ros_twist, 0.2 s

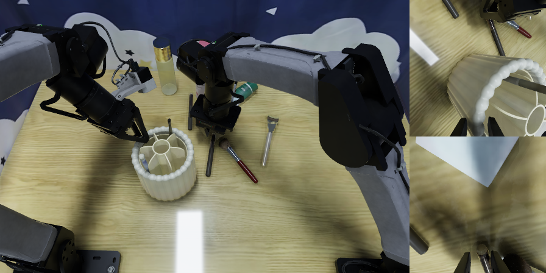R 313 33 21, -3 6 -100, -34 -94 -5, 23. L 240 183 117, -8 -53 -84, -50 -71 50, 24. Camera -73 36 616, 53 2 -85, 3 -100 -1

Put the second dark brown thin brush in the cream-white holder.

right_twist: {linear: {x: -0.021, y: -0.021, z: -0.015}, angular: {x: -0.07, y: 0.07, z: 0.03}}
right_gripper: {position: 0.024}
left_twist: {linear: {x: 0.000, y: 0.000, z: 0.000}, angular: {x: 0.00, y: 0.00, z: 0.00}}
left_gripper: {position: 0.020}
